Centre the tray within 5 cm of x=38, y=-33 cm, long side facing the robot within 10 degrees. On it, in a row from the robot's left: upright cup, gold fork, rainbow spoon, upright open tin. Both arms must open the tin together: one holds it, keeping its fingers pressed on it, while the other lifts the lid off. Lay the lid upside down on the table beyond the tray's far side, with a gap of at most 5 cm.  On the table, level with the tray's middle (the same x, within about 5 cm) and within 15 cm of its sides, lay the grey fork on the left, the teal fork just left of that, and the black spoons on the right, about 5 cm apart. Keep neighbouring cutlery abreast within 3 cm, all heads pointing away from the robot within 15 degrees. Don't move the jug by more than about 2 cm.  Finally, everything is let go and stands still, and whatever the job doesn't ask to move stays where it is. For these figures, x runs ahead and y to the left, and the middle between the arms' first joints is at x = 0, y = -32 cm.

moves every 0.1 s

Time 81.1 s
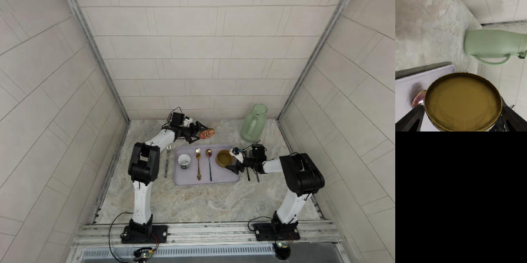C550 R550715374421549536460502409089 L515687403583547529548412506091

R505514491495501499500 L474505540558499521500
R505514491495501499500 L473502539558498523500
R504514491495501499500 L471500537558497525500
R504514491495501499500 L470498535557496526500
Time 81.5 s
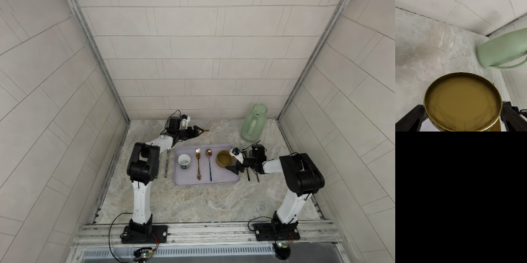C550 R550716373421550535460501409089 L507695412574544551565433464091

R504512493496501499500 L468496532556495528500
R503508496 L466495530555493529500
R501504499 L465497526552492529500
L465499522548491528500
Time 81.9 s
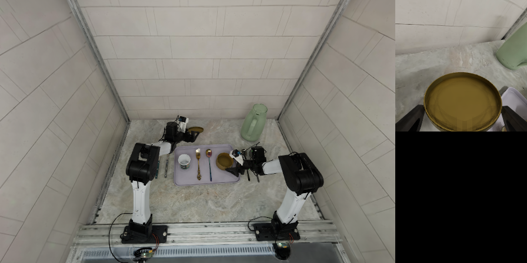C550 R550718371421551534459498409089 L498698418563534570578472444091

L470513517538492523500
L476529512528494518500
L485544506514496512500
L491552501504497508500
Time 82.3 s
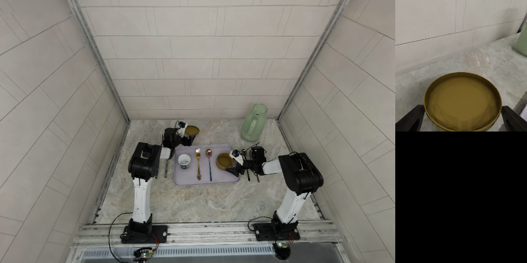C550 R551718371421551534459498409089 L493706420557528577581496442091

L493544499499497506500
L494537499497497506500
L495526501498497505500
L496522503499497505500
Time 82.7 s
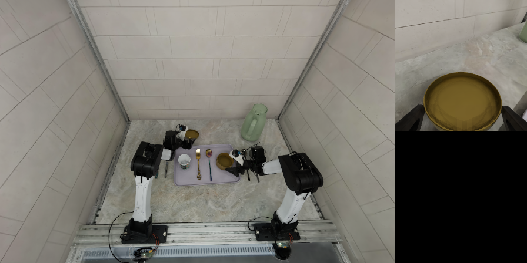C550 R551718372421551534459498409089 L492713419556532576581496442091

L496519503500497504500
L496517504501497504500
L496515504501497503500
L496513504501497503500
